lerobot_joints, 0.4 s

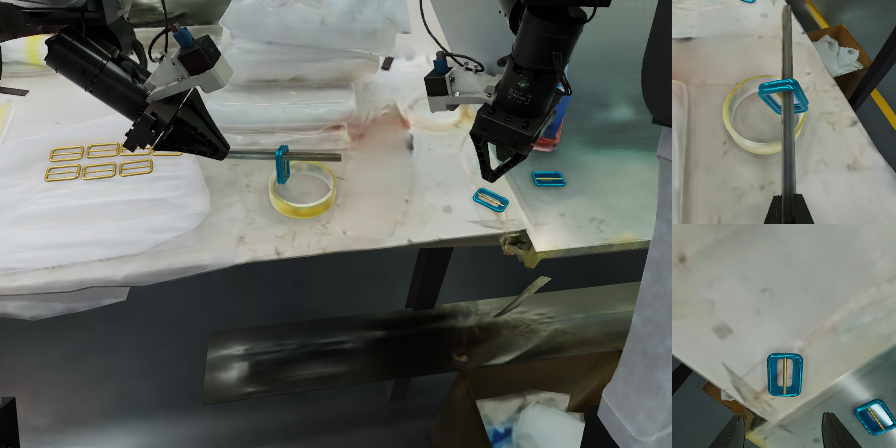R joints 1 120 96 -66 -1 -55, 397 -223 63, -2 3 -100, 82 -57 -3, 45. L joints 2 131 102 -77 51 110, 390 117 80, -15 -79 -60, -98 17 2, 7. Camera -74 -12 484, 66 -2 -75, 0 -100 3
{"right_j1.pos": 0.6, "right_j2.pos": 120.0, "right_j3.pos": 95.6, "right_j4.pos": -66.4, "right_j5.pos": -1.5, "right_j6.pos": -54.9, "right_grip.pos": 49, "left_j1.pos": 2.4, "left_j2.pos": 131.4, "left_j3.pos": 101.6, "left_j4.pos": -77.0, "left_j5.pos": 50.9, "left_j6.pos": 110.2, "left_grip.pos": 8}

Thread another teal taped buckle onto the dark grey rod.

{"right_j1.pos": 0.6, "right_j2.pos": 120.5, "right_j3.pos": 96.4, "right_j4.pos": -67.0, "right_j5.pos": 0.1, "right_j6.pos": -53.9, "right_grip.pos": 50, "left_j1.pos": 2.4, "left_j2.pos": 131.4, "left_j3.pos": 101.6, "left_j4.pos": -77.0, "left_j5.pos": 50.9, "left_j6.pos": 110.2, "left_grip.pos": 0}
